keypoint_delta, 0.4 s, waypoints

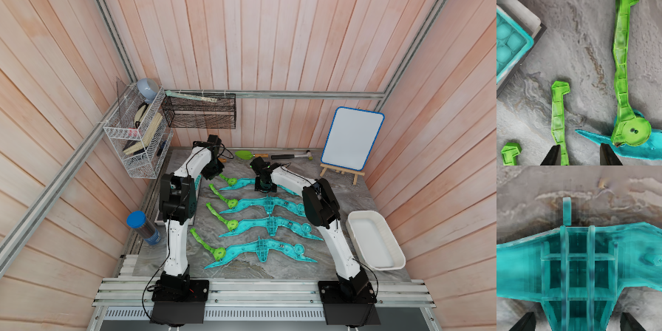R 98 867 588, 4 93 36, 100 -1 -9, 61. L -162 786 600, -4 98 22, 76 -11 64, 29. Camera 886, 1 76 65, 100 -1 0

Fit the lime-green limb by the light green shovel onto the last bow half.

R501489496495500498504500498 L469463444506501499489498506
